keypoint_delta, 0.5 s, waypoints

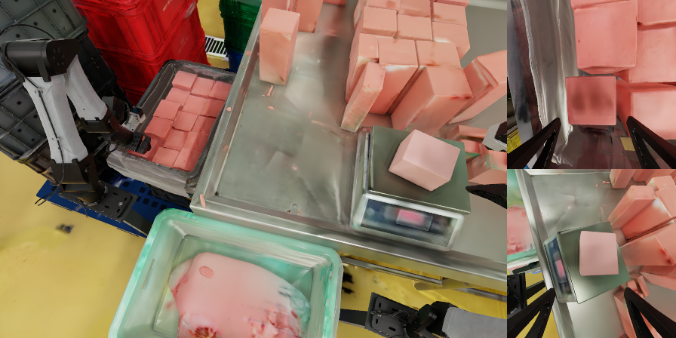R 424 457 219, -39 82 43, 52 -18 83, 94. L -442 893 529, 4 96 27, 95 5 -32, 93. Camera 705, 0 90 43, 100 0 0

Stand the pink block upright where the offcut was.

R500500500497501496502499504 L505549509496504495486500492
